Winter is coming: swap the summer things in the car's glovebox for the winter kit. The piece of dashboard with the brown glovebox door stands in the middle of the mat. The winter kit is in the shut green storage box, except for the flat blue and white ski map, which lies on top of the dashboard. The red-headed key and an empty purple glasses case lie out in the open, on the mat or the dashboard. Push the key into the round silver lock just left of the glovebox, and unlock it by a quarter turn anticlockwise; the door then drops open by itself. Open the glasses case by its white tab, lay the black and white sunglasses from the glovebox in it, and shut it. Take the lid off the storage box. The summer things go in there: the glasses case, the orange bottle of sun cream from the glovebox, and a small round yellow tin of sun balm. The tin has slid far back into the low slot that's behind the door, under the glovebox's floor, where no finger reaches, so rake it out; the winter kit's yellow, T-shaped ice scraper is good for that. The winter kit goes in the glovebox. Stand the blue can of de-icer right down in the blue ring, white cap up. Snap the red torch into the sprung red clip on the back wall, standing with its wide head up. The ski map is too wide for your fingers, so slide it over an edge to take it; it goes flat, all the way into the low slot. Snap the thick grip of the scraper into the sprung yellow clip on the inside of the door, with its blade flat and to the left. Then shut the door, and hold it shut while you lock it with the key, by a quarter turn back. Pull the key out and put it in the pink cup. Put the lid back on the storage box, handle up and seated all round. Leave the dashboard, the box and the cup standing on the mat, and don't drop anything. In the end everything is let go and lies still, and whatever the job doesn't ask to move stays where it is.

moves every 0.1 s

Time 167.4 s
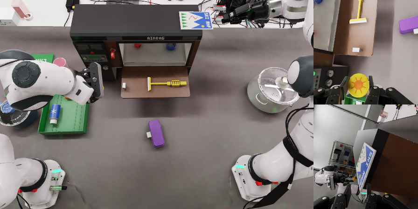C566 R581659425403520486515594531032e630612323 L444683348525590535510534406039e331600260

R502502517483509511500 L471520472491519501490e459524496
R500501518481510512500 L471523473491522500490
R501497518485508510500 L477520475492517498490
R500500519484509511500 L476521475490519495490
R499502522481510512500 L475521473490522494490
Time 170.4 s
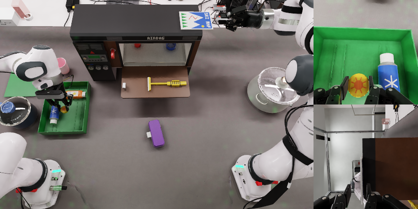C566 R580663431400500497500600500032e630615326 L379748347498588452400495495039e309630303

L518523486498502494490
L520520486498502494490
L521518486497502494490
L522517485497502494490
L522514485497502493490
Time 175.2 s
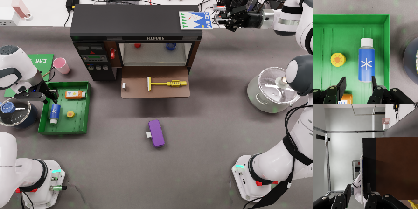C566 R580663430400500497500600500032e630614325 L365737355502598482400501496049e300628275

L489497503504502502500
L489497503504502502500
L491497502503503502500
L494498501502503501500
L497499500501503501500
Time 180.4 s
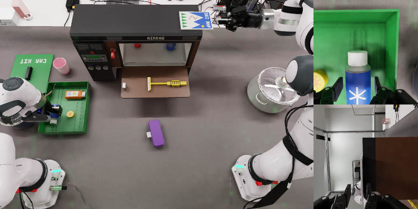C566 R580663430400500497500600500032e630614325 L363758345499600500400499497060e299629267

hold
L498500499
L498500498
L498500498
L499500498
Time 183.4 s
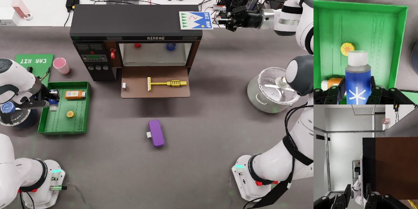C566 R580663430400500497500600500032e630614325 L372732356505600507401505487045e300627261

L546485507502489490490
L549484507503487490490
L553481508504486489490
L556480507504485489490
L556479507504484489490
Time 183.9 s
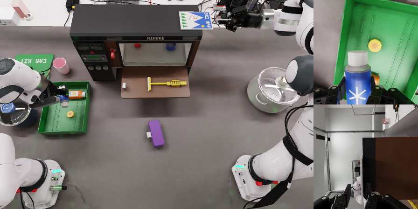C566 R580663430400500497500600500032e630614325 L387727359514598515406518472045e300627265

L552481506504484489490
L551481506504484490490
L550481506504483490490
L546483506504485492490
L546484506504484493490
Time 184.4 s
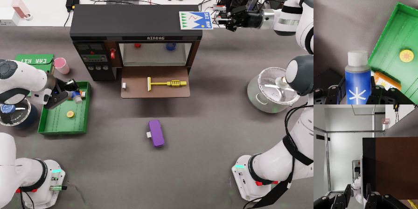C566 R580663430400500497500600500032e630614325 L404719360525594523417533455045e301626270

L547484507505483494490
L542487507504484495490
L543487507504484496490
L545487507505483495490
L541488508505484496490
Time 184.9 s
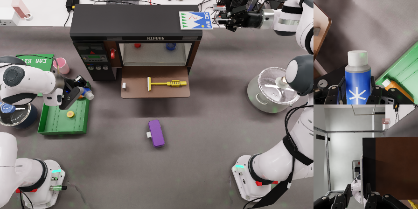C566 R580663430400500497500600500032e630614325 L419712361529590534433544440045e306620276

L543487509505484496490
L545486510504483495490
L541486511504485496490
L544485511505484496490
L547483511505482495490
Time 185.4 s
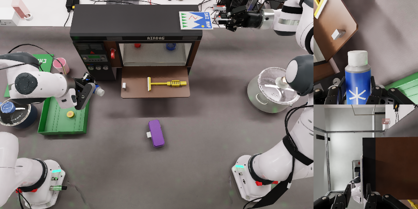C566 R580663430400500497500600500032e630614325 L430706362529586542449551430045e316611279

L543486510505484495490
L547485510505484495490e564462507
L550484510505483494490
L545487509504485495490
L549487509505484495490
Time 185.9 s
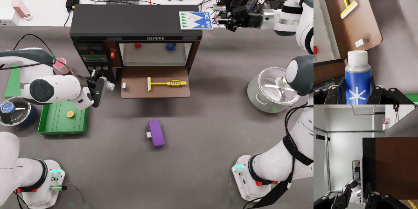C566 R580663430400500497500600500032e630614325 L443699363526581552472558423045e329603281

L552487509505482494490
L545490508504485496490
L548492510505484495490
L551494510505481493490
L555496512505480488490
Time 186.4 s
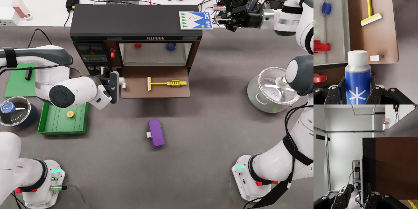C566 R580663430400500497500600500032e630614325 L456694365521576561498563422045e345596281

L560497512507481485490
L562499513508484483490
L563501513508487481490
L563502512508489479490
L562502512508489478490
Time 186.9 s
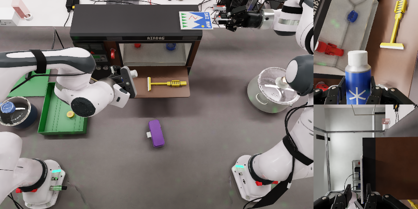C566 R580663430400500497500600500032e630614325 L472691370524565572532565431045e364593280

L562503511508489478490
L563503511508490478490
L563505511508490479490
L563506511508490479490
L563507512508490479490
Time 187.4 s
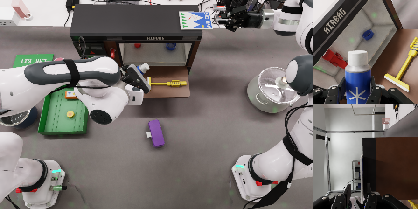C566 R580663430400500497500600500032e630614325 L486689374528551581559557443045e380593278

L562508513509490479490
L562509514509490479490
L562510514509490479490e573528492
L562512515510490479490e572533494
L561514517509490479490
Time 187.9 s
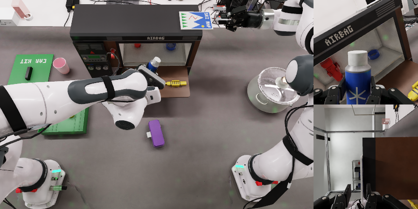C566 R580663430400500497500600500032e630614325 L501688380526534590582541460045e400599275

L559518520508489479490
L558520522508489478490
L555523521507489479490
L552525518506490482490
L547526515505492485490
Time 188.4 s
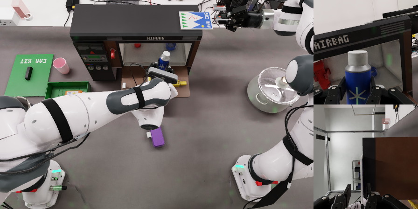C566 R580663430400500497500600500032e630614325 L516688389518517597596518479045e420611275

L537524508503495491490
L532522506502496492490
L528521504501497493490
L526519503501497493490
L525520502501497494490
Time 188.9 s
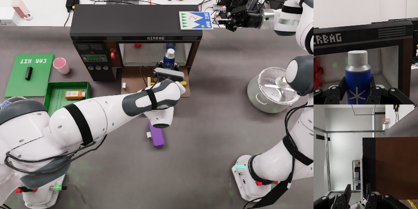C566 R580663430400500497500600500032e630614325 L523690394513511598599508486045e428619276

L524521501500497495490
L524523500500498495490
L524523499501498495490
L524523499501498495490
L522523497500499497490
